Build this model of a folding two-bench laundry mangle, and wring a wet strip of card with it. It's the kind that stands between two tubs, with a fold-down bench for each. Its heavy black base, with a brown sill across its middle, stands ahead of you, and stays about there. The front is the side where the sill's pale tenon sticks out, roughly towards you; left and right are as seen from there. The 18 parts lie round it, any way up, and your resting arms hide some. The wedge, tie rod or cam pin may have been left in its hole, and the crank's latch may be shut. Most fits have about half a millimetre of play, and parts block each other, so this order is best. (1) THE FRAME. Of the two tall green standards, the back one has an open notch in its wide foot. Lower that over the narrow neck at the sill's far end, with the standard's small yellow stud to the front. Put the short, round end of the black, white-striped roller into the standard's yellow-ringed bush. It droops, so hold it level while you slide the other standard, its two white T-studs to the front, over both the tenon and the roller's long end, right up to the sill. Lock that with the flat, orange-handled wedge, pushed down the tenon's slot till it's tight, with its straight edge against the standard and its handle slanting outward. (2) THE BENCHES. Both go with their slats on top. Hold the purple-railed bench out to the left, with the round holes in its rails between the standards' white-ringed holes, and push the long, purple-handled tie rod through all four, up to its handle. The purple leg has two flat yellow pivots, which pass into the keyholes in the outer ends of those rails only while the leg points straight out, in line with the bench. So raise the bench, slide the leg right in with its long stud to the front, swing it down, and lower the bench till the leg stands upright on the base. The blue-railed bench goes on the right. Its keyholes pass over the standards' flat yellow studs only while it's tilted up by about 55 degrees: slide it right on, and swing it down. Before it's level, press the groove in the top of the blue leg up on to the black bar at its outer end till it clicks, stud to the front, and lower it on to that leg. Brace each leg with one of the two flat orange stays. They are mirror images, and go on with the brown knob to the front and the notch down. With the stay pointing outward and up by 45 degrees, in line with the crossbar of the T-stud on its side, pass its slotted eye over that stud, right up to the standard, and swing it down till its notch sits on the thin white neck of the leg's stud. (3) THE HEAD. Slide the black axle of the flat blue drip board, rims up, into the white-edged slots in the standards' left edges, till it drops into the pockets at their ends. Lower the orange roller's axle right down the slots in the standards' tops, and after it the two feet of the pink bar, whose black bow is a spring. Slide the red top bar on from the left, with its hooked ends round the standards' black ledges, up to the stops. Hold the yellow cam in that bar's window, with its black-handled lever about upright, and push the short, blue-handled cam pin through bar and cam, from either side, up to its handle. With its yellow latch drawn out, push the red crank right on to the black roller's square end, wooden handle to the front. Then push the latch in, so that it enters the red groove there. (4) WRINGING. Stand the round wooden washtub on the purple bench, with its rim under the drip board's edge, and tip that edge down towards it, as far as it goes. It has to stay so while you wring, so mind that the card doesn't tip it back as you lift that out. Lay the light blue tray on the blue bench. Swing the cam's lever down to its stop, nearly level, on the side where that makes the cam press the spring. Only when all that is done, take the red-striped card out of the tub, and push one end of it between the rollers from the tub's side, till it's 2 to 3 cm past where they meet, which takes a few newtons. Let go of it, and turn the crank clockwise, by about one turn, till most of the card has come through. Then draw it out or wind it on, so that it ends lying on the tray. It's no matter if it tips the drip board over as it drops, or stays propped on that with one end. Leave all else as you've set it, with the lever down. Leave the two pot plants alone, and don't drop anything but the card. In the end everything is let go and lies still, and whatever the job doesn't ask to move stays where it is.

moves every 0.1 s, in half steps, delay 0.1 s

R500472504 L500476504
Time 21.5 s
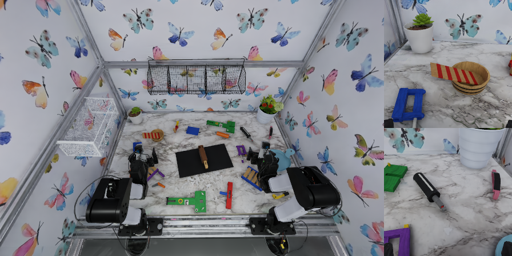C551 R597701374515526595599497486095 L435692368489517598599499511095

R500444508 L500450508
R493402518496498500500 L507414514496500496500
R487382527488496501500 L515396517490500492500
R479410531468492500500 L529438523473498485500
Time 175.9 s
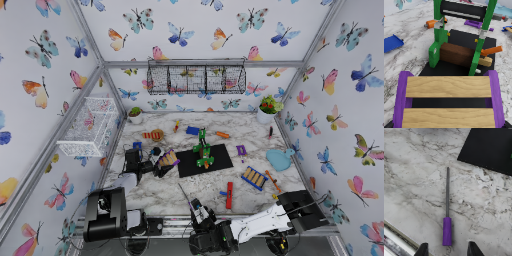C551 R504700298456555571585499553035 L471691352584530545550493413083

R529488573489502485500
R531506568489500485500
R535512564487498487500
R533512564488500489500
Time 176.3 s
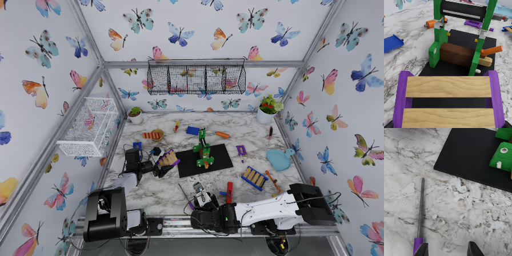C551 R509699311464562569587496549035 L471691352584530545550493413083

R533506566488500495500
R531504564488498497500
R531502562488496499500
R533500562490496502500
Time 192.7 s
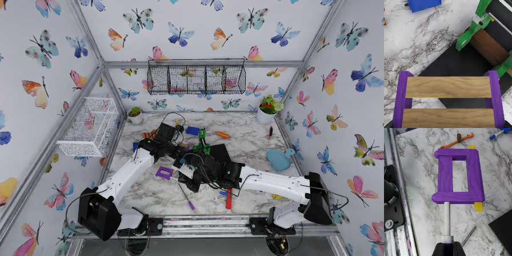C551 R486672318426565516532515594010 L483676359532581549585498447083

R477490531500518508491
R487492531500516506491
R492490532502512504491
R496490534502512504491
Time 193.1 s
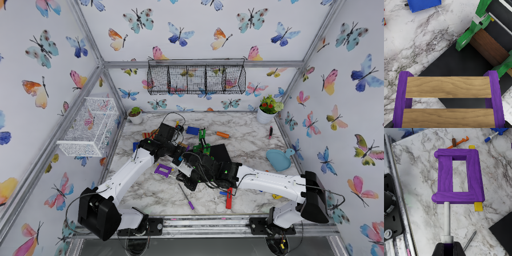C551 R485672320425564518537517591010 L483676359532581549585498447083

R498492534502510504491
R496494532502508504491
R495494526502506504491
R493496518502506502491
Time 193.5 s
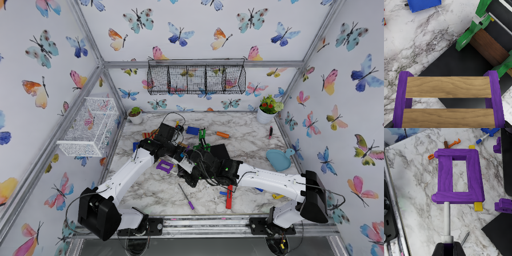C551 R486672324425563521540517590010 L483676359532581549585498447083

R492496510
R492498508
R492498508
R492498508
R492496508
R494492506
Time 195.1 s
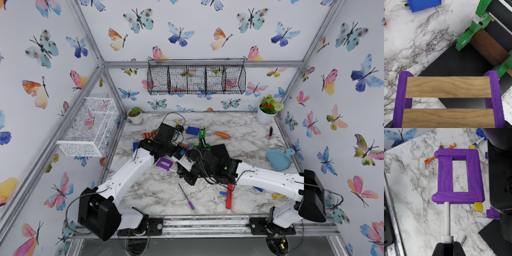C551 R485671326425562523542517589010 L483676359532581549585498447083

R500500496
R506506502
R508506506
R506506502
R506508500
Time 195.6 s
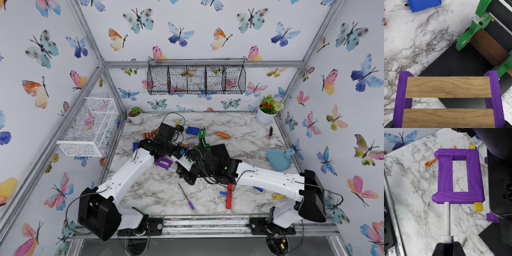C551 R484670327425561524542517589010 L483676359532581549585498447083

R504508496
R504508494
R504508494
R504508494
R504508494
R504508494
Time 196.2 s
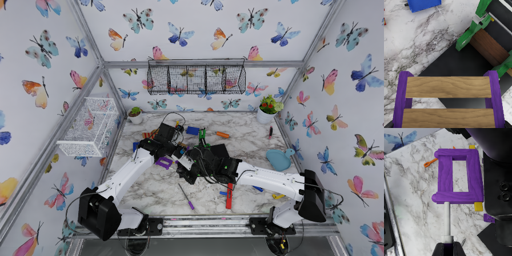C551 R484670327424561524542517589010 L483676359532581549585498447083

R504508496
R504504498
hold
hold
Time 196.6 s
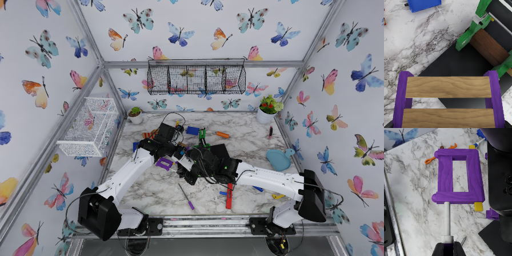C551 R485672327425562522541518590011 L483676359532581549585498447083

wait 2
R506498504
R510498510
R512498509
R510496502
R508496496
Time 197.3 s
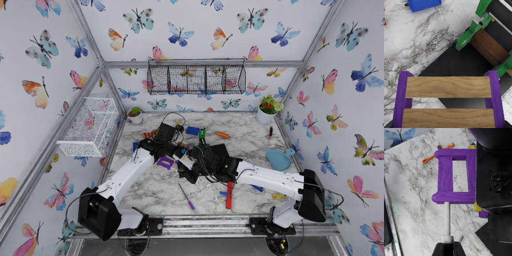C551 R486672328425562522541518589011 L483676359532581549585498447083

R506496496
R506496496
R506496496
R506498500
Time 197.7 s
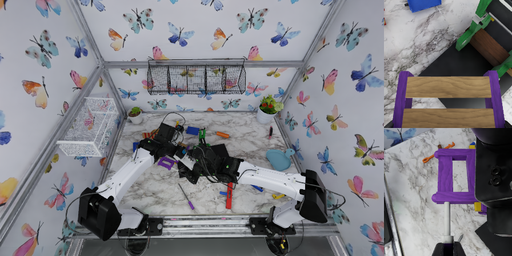C551 R487672328425562522541518590011 L483676359532581549585498447083

R504498502
R500498502500506498491
R498496500500510498491
R494496500498514498491
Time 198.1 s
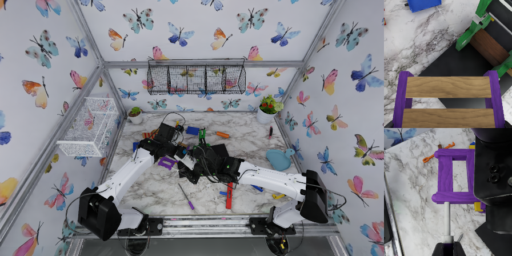C551 R487672328425562522541518590011 L483676359532581549585498447083

R492496502498518496491
R490496502498520496491
R488496501498522496491
R490498504498518496491
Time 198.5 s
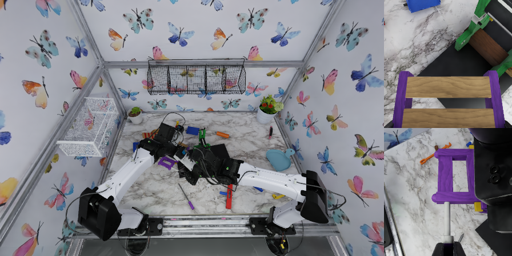C551 R486671327426562526546518587011 L483676359533581549585497447083

R494502508498514496491
R496504510498510496491
R496504508498508496491
R496504508500508496491
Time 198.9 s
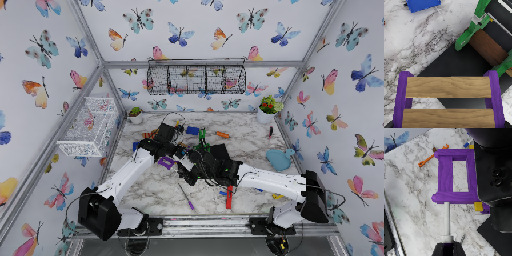C551 R486671327427562528549518585011 L483676359533581549585497447083

R496504506500506496491
R498502504
R500502504
R502502504
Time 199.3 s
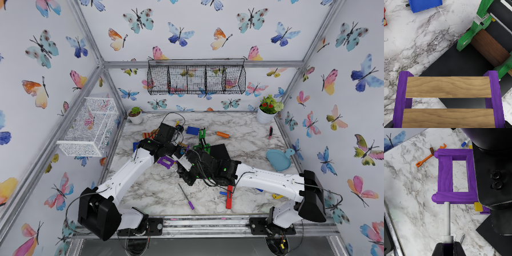C551 R485671327429563530551518584011 L483676360532581549585498447083

R502502502
R502502502
hold
hold
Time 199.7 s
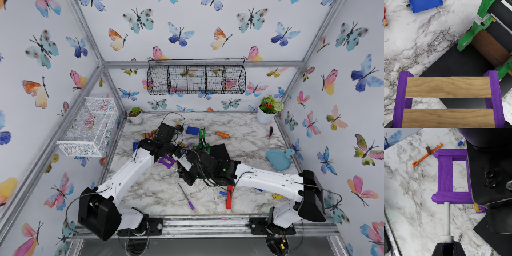C551 R486672328430564531553517583011 L482676360532581550585498448083

R498498496
R498498496
R498498496
R498498496
hold
R506502508502504498491
R513506519502510496491
R517508527502510496491
R519508529502510496491
R520510533504508496491
R517508529504506498491
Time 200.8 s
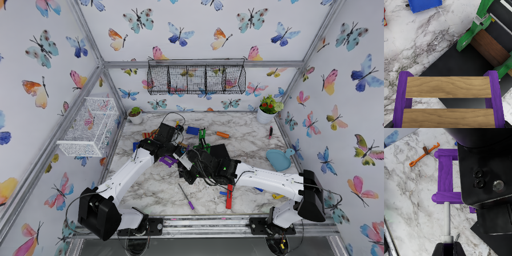C551 R486672329431564532554517583011 L483675360532581549585498447083

R517508527504508498491
R517508525504508498491
R513508519502506498491
R509506514502504500491
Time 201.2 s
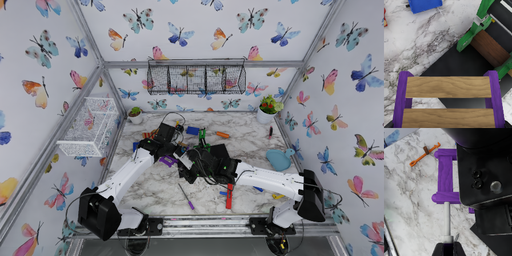C551 R486672329430564531553517583011 L483675360532581550585498447083

R506504508502502500491
R502502504502500502491
R502502504
R502502504
R502502506
R504502506
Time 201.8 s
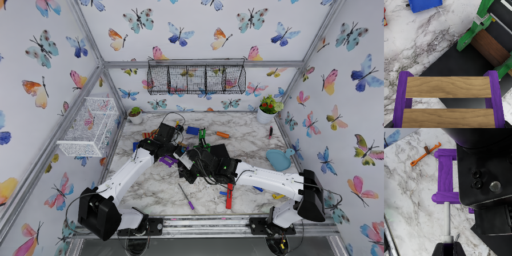C551 R486672329430564531552517583011 L482676360532581549585498448083

R504502506
R504500506
R504500506
R504498504
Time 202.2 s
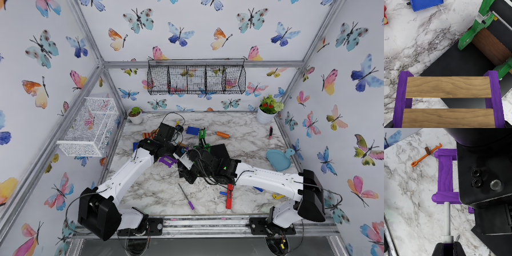C551 R486672329429564531552517584011 L482676360531581549585498448083

R504498504
R504498504
R504498504
R504498504
R504498504
R504498502
hold
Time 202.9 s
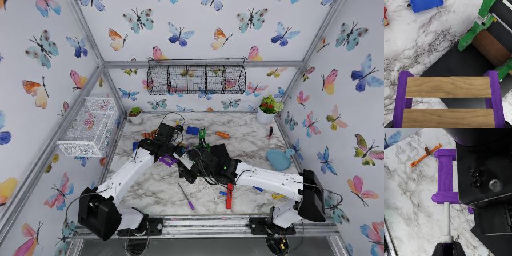C551 R486672330429563531552517584011 L482676360532581550585499448083

hold
R502502500508500494491
R500504500514498491491
R502506500523498485491
R500506500529498483491
R500508500533500482491
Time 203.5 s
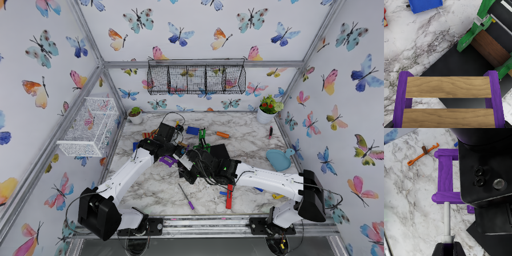C551 R487672330431564534552511585011 L483675360533581549585498447083

R498508500533500480491
R498508502535500480491
R496508504535500480491 L496502500
R494510504535500480491 L496502500
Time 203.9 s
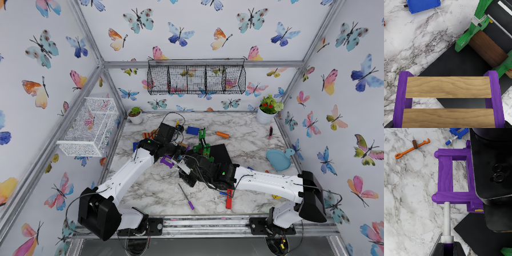C551 R488673329436564541551496586010 L483675360533581549585497447083

R492510504535500480491 L496502500
R492510506535500482491
R492510506535500482491
R492510506535502482491
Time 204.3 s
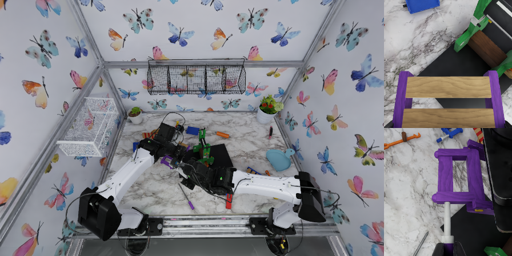C551 R488674330442563552549477584011 L483675359534581549585497447083

R492508506537502482491
R492510506537502480491
R494508506537502482491
R494508508535502482491
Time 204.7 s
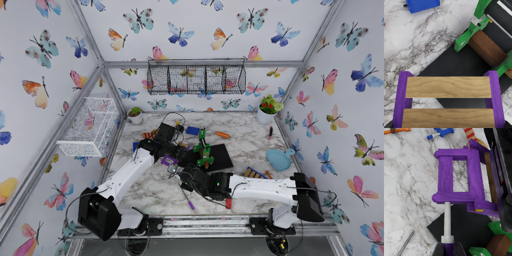C551 R488676330447559561546460579011 L483675359533581549585497447083

R494506508535502482491
R494506508535502480491
R496506508537502480491
R496506506537502480491
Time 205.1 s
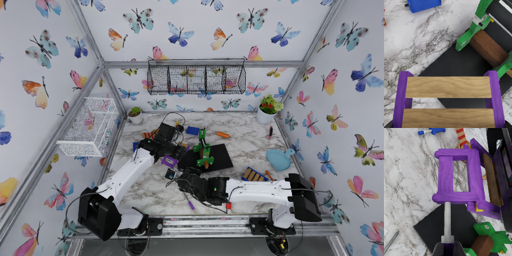C551 R488677331452554569542445572011 L483675359533581549585497448083

R496504506537502480491
R496504506537502480491
R496502506537502480491
R496502506537502480491
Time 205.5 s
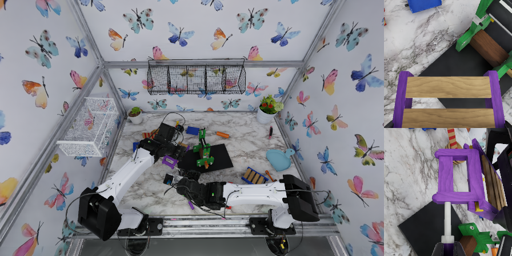C551 R489677331456547576536431563011 L483675360533581549585498448083

R498502508537502480491
R498502506537502480491
R498500506537502480491
R496500506537502480491
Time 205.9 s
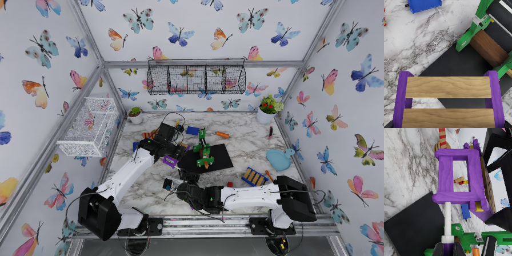C551 R489678332458539582531421553011 L483675360533581549585498448083

R496498506537502480491
R496498506535502480491
R496498504535502480491
R496496504535502480491
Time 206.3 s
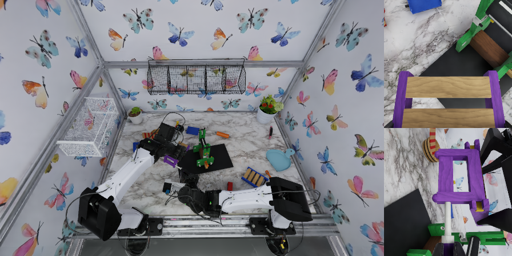C551 R490679333461529588523411540011 L483675360533581549585498448083

R496496504535502480491
R496496502535500482491
R496496502533500482491
R494494500525500487491
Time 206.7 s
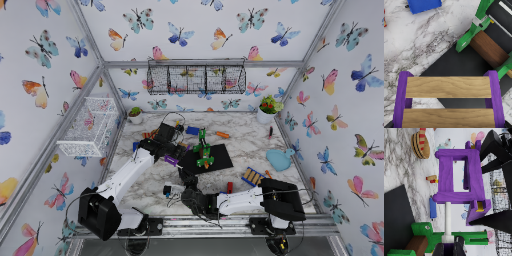C551 R490679334464517592513404523011 L483675360533580550585498447083

R492492498514500493491
R492492496508500496491
R490494496
R490494496
